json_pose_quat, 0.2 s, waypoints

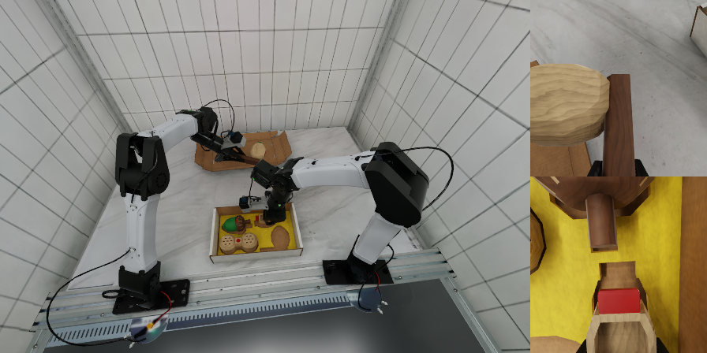R 195 -53 41, 2 23 -97, 100 -9 0, 35. L 408 23 139, -13 -80 -59, -92 32 -23, 17. Camera -164 -1 675, 66 -7 -75, -11 -99 0
{"right": {"position": [0.195, -0.053, 0.041], "rotation": [0.080, -0.735, -0.668, -0.086], "gripper": 0.035}, "left": {"position": [0.408, 0.023, 0.139], "rotation": [0.300, 0.471, -0.757, 0.340], "gripper": 0.017}}

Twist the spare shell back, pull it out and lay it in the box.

{"right": {"position": [0.196, -0.051, 0.025], "rotation": [0.083, -0.735, -0.668, -0.081], "gripper": 0.024}, "left": {"position": [0.405, 0.024, 0.138], "rotation": [0.310, 0.469, -0.754, 0.340], "gripper": 0.002}}
